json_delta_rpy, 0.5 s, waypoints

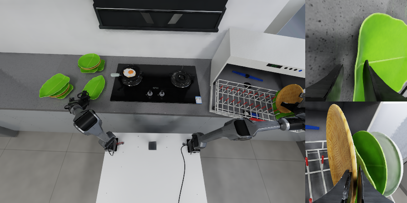R 156 -798 253, 63 -63 -45, -57 -77 27, 7. L 305 499 17, 69 9 -72, 72 -16 67, 26. Camera -177 6 865, 48 0 -88, 1 -100 1

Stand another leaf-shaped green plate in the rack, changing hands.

{"right": {"position": {"x": 8.7, "y": -14.0, "z": -57.0}, "rotation": {"roll": 6.6, "pitch": 4.3, "yaw": 0.5}, "grip": 0.00}, "left": {"position": {"x": 11.5, "y": 1.1, "z": 0.5}, "rotation": {"roll": 1.1, "pitch": -0.7, "yaw": -1.0}, "grip": 0.22}}
